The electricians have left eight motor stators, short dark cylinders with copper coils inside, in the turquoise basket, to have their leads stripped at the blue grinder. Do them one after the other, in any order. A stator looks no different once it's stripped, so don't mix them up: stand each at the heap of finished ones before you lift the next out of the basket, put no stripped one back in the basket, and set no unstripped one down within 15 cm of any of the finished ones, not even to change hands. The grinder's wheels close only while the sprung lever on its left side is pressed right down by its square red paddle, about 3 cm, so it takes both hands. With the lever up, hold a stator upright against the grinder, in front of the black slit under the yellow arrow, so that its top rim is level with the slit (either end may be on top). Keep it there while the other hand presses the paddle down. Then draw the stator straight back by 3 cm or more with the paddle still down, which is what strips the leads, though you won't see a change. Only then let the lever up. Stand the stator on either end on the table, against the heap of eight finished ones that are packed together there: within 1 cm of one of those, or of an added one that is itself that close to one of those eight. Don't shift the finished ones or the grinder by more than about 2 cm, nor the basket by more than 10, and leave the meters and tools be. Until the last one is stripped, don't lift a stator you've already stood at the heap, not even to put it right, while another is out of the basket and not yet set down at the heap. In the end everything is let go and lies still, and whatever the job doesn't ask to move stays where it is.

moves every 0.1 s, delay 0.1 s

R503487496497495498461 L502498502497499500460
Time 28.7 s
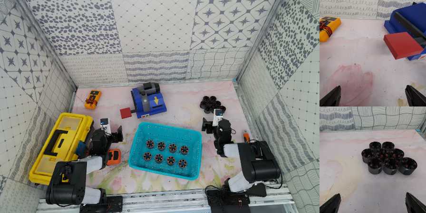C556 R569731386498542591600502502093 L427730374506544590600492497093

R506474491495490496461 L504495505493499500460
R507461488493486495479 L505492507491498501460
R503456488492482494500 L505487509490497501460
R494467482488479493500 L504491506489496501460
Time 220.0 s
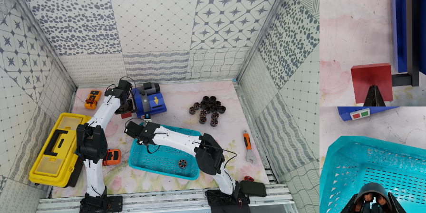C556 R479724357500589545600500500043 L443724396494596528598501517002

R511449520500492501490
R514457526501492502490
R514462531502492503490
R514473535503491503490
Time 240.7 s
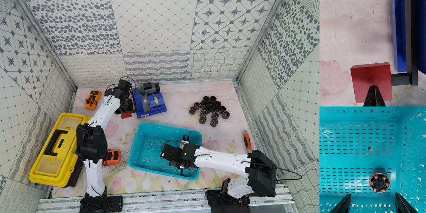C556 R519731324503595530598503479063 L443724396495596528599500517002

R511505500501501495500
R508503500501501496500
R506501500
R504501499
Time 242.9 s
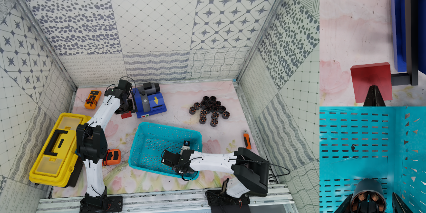C556 R524745324511594531597496478055 L443724396495596528599500517002

R495503503
R496501503
R496500503
R497500502
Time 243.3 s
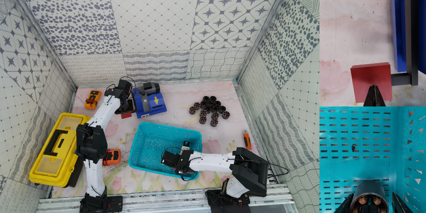C556 R524746324511594531597496478055 L443724396495596528599500517002

R497500502
R497500502
R498500501
hold
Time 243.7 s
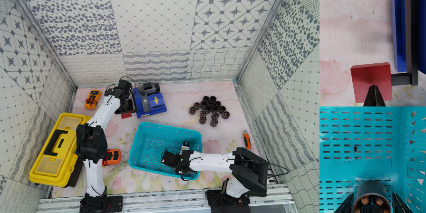C556 R523746324509594532598498478055 L443724396495596528599500517002

hold
hold
hold
R501500500500500500478
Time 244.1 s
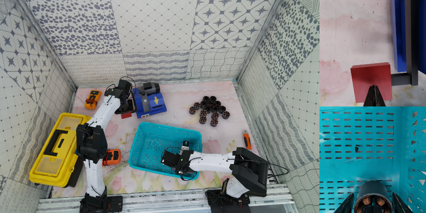C556 R523746324509594532598498478055 L443724396495596528599500517002

R500500500500500500478
R500500500500500500488
R500500500500500500491
R500500500500500500490
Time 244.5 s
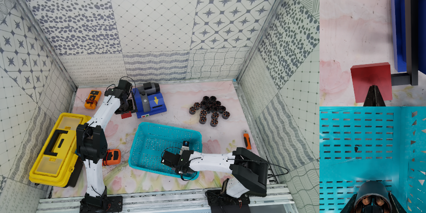C556 R523746324509594532598498478043 L443724396495596528599500517002

R500500500500500500490
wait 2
R500491500
R500483500
R500469500
R498455501
R494447507501498502490
R495448511500496501490
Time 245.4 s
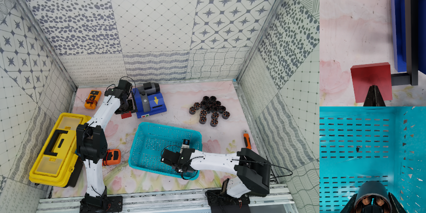C556 R522739325509594532598498478043 L443724396495596528599500517002

R498453515499494499490
R498456519499493498490
R496458522499492498490
R493461525499490498490
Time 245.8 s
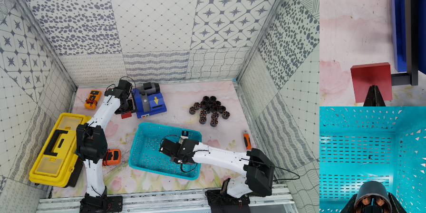C556 R520726330507594532598499482043 L443724396495596528599500517002

R491467528499490498490
R490471530498489497490
R489475532498489498490
R487477535499489499490
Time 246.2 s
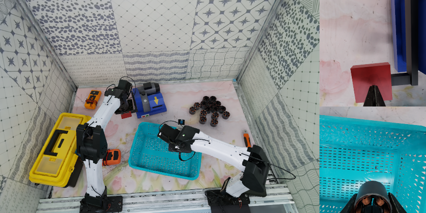C556 R516716340505594532599498489043 L443724396495596528599500517002

R487481536499489499490
R485484537499489499490
R484486539500489500490
R483487540500489501490
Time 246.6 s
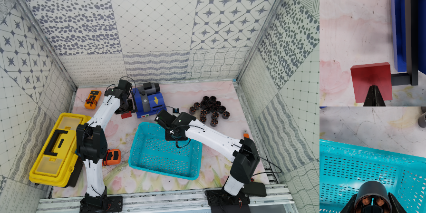C556 R512712353505595532600496496043 L443724396495596528599500517002

R483488540500489501490
R483487540500489501490
R482488540501490502490
R483488540502490503490
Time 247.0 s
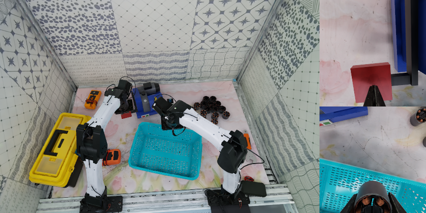C556 R508710366503595531600496504043 L443724396495596528599500517002

R483490540504490504490
R482492540506490504490
R480500539506489504490
R477505540507490505490
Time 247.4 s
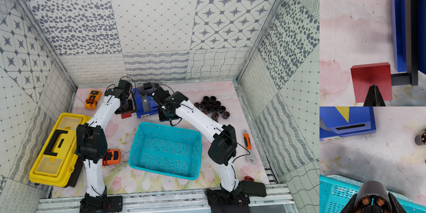C556 R504710378499594533599497512043 L443724396495596528599500517002

R476515536505490504490
R475521531504490504490
R476523524503491503490
R479520518502493503490
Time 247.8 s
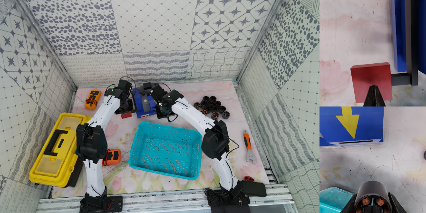C556 R500719386498595532598496520043 L443724396495596528599500517002

R481514515502495503490
R484504513503496504490
R485500514503497505490
R486499514503498505490
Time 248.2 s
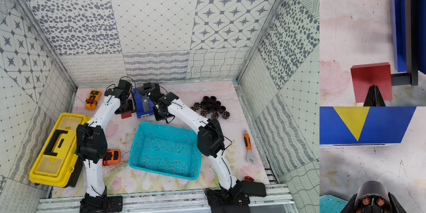C556 R498727388499596529597494524043 L443724396495596528599500517002

R487500515503499504490
R489502513502499504490
R490501512502499503490
R491500511502500503490
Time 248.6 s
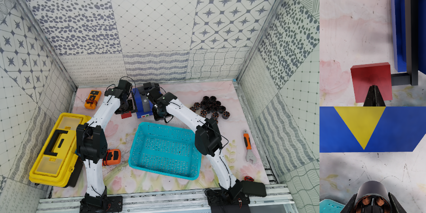C556 R496730389498596529597494526043 L443724396495596528599500517002

R490499511502500503490
R492500510502500503490
R493498508502500503490
R494496506502500503490
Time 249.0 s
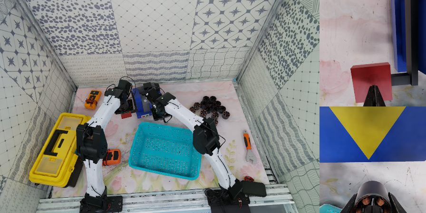C556 R495732391498596529596494526043 L443724396495596528599500517002

R493494506502499503490
R493494506502500503490
R493494506502500503490
R494494506502500503490
R495494505502500503490
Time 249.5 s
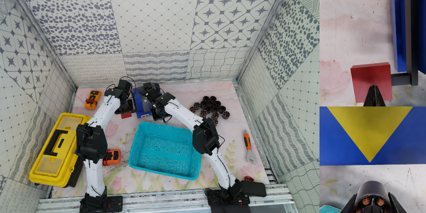C556 R495732391498596529596494526043 L443724396495596528599500517002

R496496503
R497497502
R498497503
R498497503
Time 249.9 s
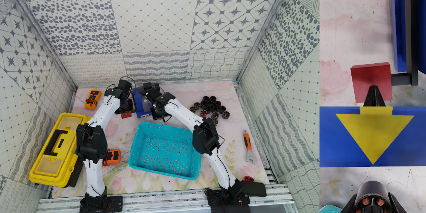C556 R494731392496596529596496526043 L443724396495596528599500517002

R498498502
hold
hold
hold
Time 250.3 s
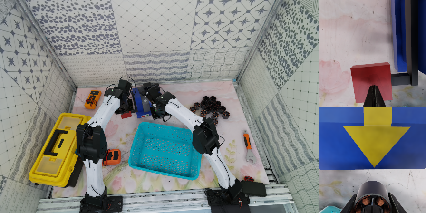C556 R494731392495595530597496526043 L443724396495596528599500517002

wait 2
R501501506501500501490
R500502512503500503490
R498502516504500504490
R497504518505500504490
R496505516505499503490
